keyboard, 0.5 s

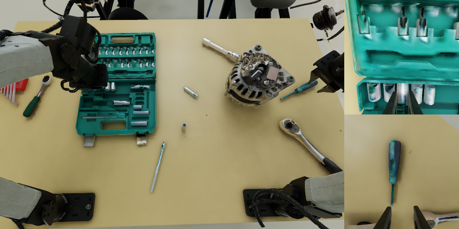R 439 465 264, 10 99 5, 53 -2 -85, 30. L -235 518 295, -2 97 24, 100 0 6, 16. Camera 554, 1 94 34, 100 -1 0

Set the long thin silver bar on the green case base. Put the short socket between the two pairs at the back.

R> d16 f9 w25 e2 x1 L> x5
